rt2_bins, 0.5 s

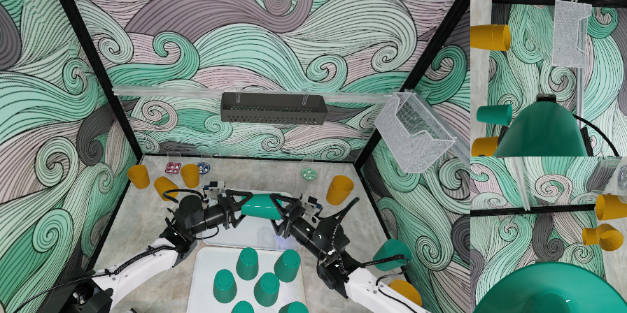R 317 -62 265, 72 69 -2, -2 -1 -100, 80. L 319 12 268, 46 -89 -2, 2 -1 100, 73. Camera -46 39 852, 69 3 -72, 5 -100 1

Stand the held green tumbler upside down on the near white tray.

0 128 128 129 128 128 128 133 128 128 126 129 129 128 189
